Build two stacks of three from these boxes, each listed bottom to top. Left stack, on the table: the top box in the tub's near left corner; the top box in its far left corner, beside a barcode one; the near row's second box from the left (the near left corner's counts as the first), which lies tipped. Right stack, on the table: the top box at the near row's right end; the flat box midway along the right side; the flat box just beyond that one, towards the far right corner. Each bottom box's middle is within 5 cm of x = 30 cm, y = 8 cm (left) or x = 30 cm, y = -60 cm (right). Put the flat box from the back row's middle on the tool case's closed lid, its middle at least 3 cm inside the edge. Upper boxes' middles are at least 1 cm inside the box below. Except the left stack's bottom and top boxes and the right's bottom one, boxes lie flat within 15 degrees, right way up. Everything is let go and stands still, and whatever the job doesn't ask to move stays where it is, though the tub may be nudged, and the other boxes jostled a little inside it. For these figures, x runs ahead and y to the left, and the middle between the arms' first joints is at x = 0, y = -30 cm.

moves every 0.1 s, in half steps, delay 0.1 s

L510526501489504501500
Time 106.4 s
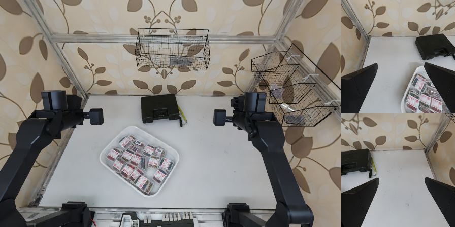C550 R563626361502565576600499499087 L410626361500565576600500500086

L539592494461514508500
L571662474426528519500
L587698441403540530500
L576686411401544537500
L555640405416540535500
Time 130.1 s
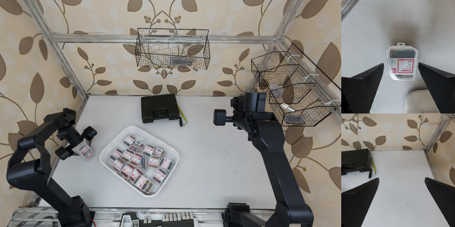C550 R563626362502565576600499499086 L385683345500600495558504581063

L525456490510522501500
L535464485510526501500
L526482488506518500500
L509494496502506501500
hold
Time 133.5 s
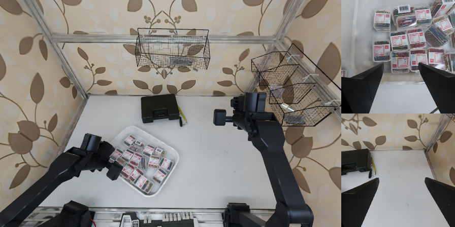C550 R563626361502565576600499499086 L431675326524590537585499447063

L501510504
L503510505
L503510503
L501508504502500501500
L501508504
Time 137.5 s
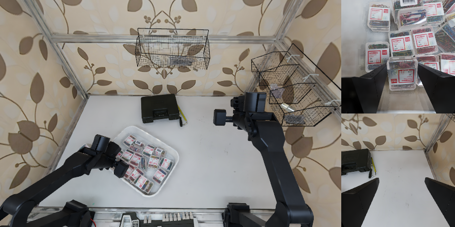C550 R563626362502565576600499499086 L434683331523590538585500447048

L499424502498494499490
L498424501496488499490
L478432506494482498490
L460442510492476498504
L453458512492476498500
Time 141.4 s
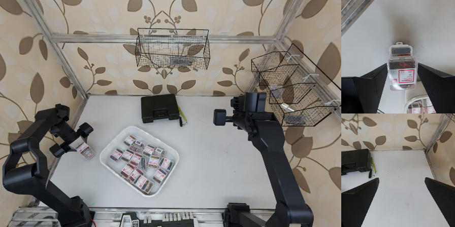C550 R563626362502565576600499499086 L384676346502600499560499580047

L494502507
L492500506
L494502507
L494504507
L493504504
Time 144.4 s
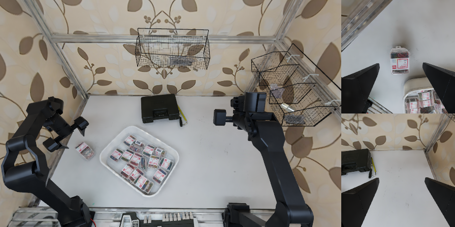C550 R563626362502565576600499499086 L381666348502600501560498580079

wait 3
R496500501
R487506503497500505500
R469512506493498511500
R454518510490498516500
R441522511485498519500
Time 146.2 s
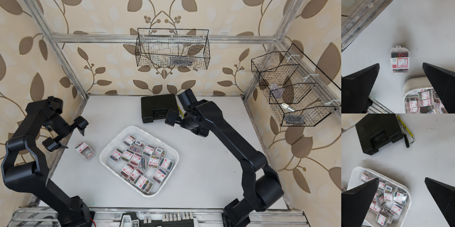C550 R508647355477591535593531482086 L381666348502600500560499580079

R388554424465512499500
R396552418468514496500
R406554410469514492500
R415550407474512489500
R428548408477512485500
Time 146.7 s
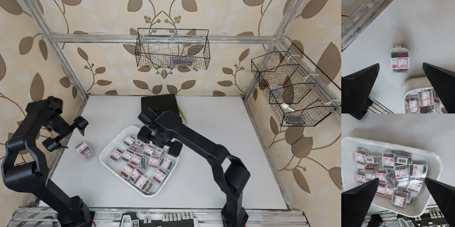C550 R482660335484598512591519464086 L381666348502600500560498580079

R439544411481512485500
R451538414486512484500
R459534421490510485500
R468530433491510487500
R477524448494508490500
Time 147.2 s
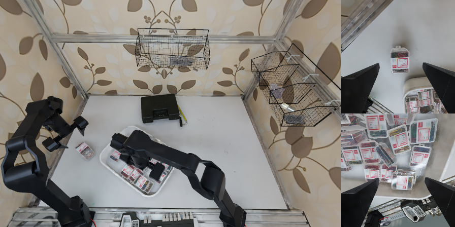C550 R468669314498600500589502454086 L381666348502600501560498580079

R486518461496506493500
R492512477497502495500
R496506491
hold
hold
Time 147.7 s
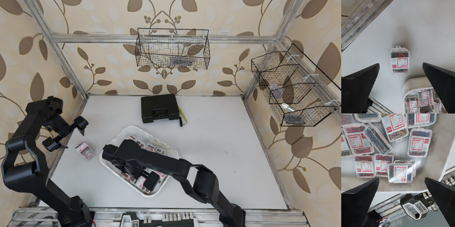C550 R466672307503600497587496451086 L381666348502600501560498580079

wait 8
R499502498
R499506498
R497508497
R497508497
R499506498
R497504497
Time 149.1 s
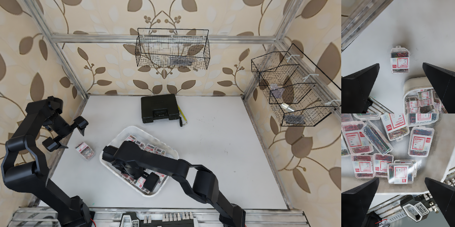C550 R465674307503600497587496451086 L381666348502600500560498580079

R498506499
R498508499
R498508499
R499506498
R499506498
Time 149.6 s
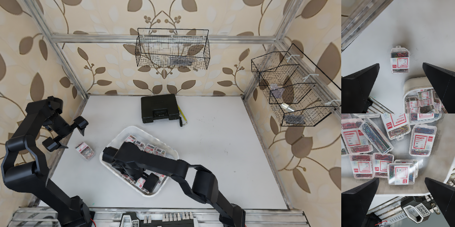C550 R465676307503600497587496451086 L381666348502600500560498580079

R500508500
R500510500
R501510498
R500506500
R498504499
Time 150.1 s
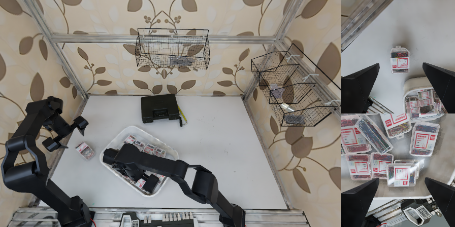C550 R465678306503600497587496451086 L381666348502600500560498580079

R500506500
R498508499
R500508500
hold
R501504498
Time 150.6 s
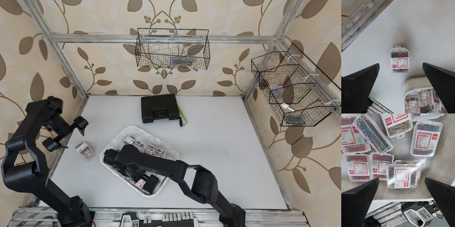C550 R465679306503600497587496451086 L381666348502600500560498580079

R500508500
R500510500
R500508500
R500506500
R500506500
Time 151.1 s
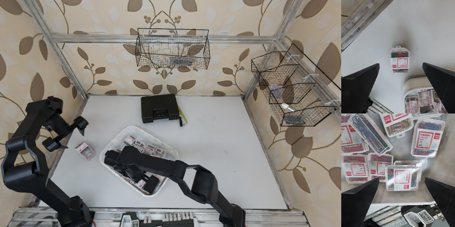C550 R465681306503600497587496451086 L381666348502600500560498580079

R498506499
R500508500
R500510500
R500504500
R500504500
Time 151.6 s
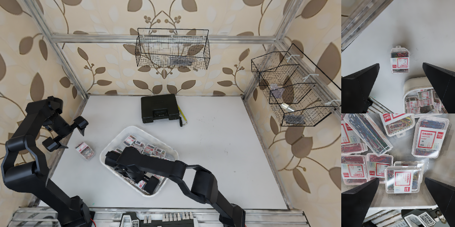C550 R465683306503600497587496451086 L381666348502600500560498580079

R500506500
R500508500
hold
hold
hold
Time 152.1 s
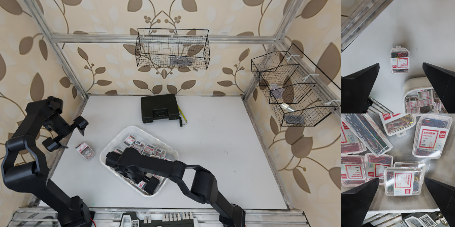C550 R465685306503600497587496451086 L381666348502600500560498580079

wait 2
R500500500500500500468
R500500500500500500468
R502500501500500500483
R500498500502500501495
R500488500500502500495
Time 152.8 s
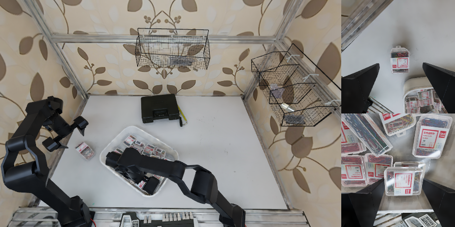C550 R465685306503600497587496451061 L381666348502600500560498580079

R500476500500500500494
R503444503500506500504
R507416504500510500500
R532420513500522500500
R558436524500530500500
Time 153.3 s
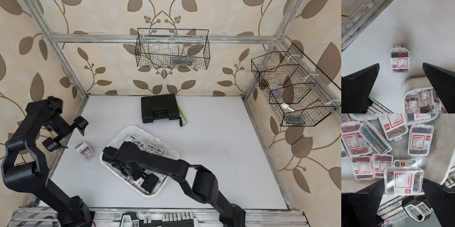C550 R466673307503600497584496446061 L381666348502600500560498580079

R570448531500534500500
R573450530500534500500
R562458525500528500500
R551464520500522500500
R526482511500512500500
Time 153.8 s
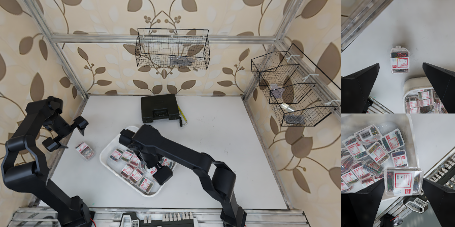C550 R482660314503600497567496426061 L381666348502600501560498580079

R507492504
hold
hold
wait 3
R506502508500502500500
R518510526500510500500
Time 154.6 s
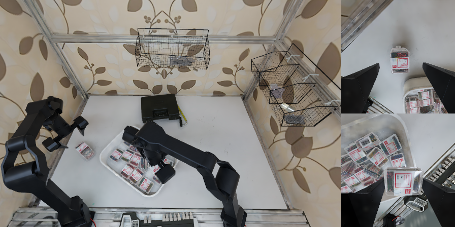C550 R484658314503600496564496423061 L381666348502600501560498580079

R538520552500522500500
R561528572498534499500
R584536587498544499500
R604542590498552499500
R624548587500558500500
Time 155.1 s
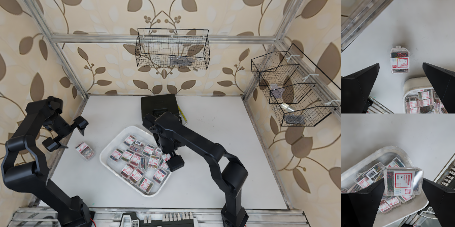C550 R498665330502600495542494409061 L381666348502600501560498580079

R639550577498560499500
R647552562498560499500
R651552545498560499500
R645550525498558499500
R636546512498556499500
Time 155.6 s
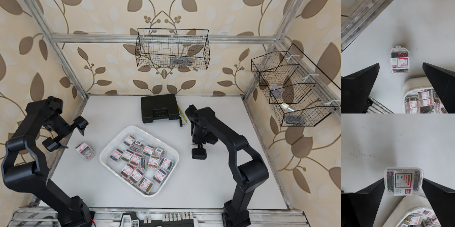C550 R533677345499600493491493401061 L381666348502600500560498580079

R617540496498548499500
R596534489498540499500
R570526488500528500500
R540516490500518500500
R514506495500506500500
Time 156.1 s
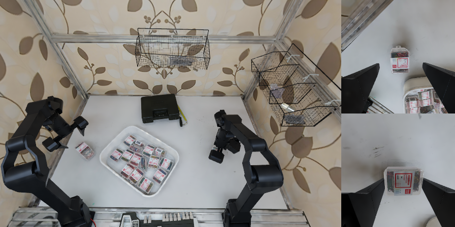C550 R558686344497600493457492410061 L381666348502600500560498580079

hold
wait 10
R500504500
R501508498
R501510498
R500506500
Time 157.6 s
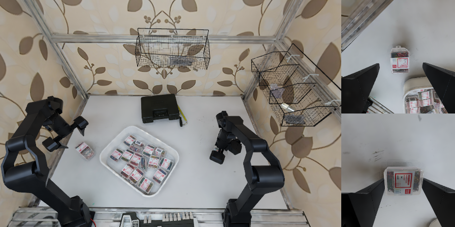C550 R559687344497600493455493411061 L381666348502600500560498580079

R500508500
R500510500
R500510500
R501506498
R500506500
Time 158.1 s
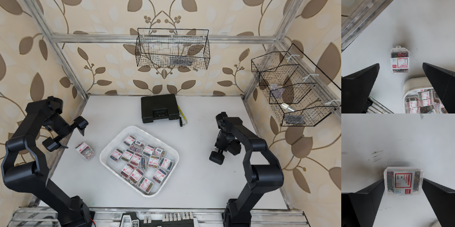C550 R559688344497600493455493411061 L381666348502600500560498580079

R501510498
R501512498
R501508498
R500506500
R501508498
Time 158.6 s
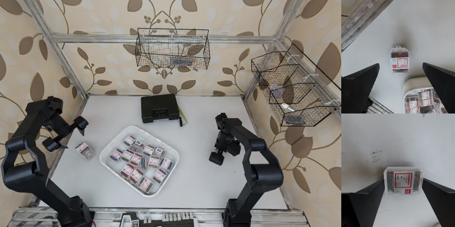C550 R559690344497600493455493411061 L381666348502600500560498580079

R501508498
R500508500
R500510500
R500510500
R500500500
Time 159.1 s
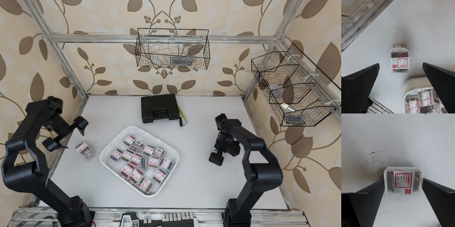C550 R559691344497600493455493411061 L381666348502600500560498580079

R500500500
hold
hold
hold
R501502498500500500519
